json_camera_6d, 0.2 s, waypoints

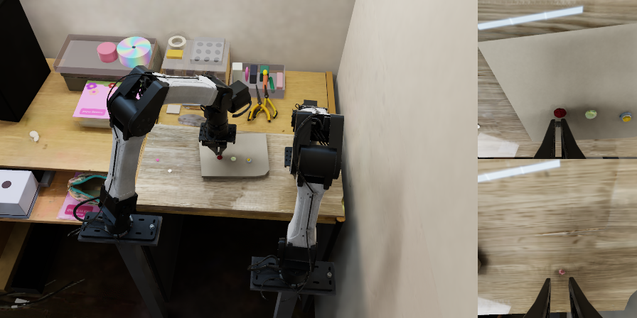R 177 47 1255, 0 61 79, 100 6 -5, 23. L -60 -23 1287, -1 61 79, 100 6 -3, 9. Camera 1056, 0 -60 -80
{"right": {"position": [0.177, 0.047, 1.255], "rotation": [0.079, -0.792, 0.605, 0.997, 0.063, -0.048], "gripper": 0.023}, "left": {"position": [-0.060, -0.023, 1.287], "rotation": [0.066, -0.791, 0.608, 0.998, 0.060, -0.031], "gripper": 0.009}}

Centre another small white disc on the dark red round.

{"right": {"position": [0.177, 0.047, 1.255], "rotation": [0.076, -0.791, 0.607, 0.997, 0.059, -0.047], "gripper": 0.024}, "left": {"position": [-0.058, -0.015, 1.294], "rotation": [0.069, -0.787, 0.613, 0.998, 0.057, -0.038], "gripper": 0.001}}
